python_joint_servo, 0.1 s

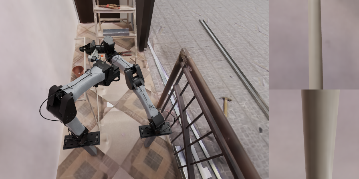R joints 27 152 136 31 -65 -78, 504 198 695, -5 99 11, -3 -11 99, 9. L joints -42 90 80 -92 -65 -32, 281 179 679, 55 73 -41, 3 -51 -86, 9. Camera -257 8 1303, 55 -14 -82, -16 -99 7
right.servo_j([0.472, 2.648, 2.382, 0.533, -1.141, -1.356])
right.gripper.move(0.009)
left.servo_j([-0.737, 1.566, 1.403, -1.605, -1.137, -0.555])
left.gripper.move(0.009)

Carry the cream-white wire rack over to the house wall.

right.servo_j([0.467, 2.633, 2.382, 0.506, -1.115, -1.334])
right.gripper.move(0.000)
left.servo_j([-0.741, 1.580, 1.380, -1.622, -1.221, -0.525])
left.gripper.move(0.000)
